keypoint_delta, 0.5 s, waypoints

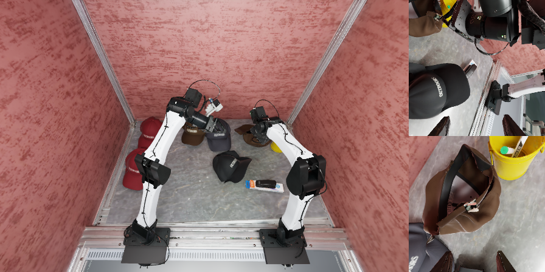R 320 699 575, 30 84 46, 57 23 -79, 39. L 80 553 483, 86 51 -8, 35 -69 -63, 50. Camera 890, 1 77 63, 100 -1 0

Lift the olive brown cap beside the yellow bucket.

R556510549513515477450528449 L500500500500500500500500500
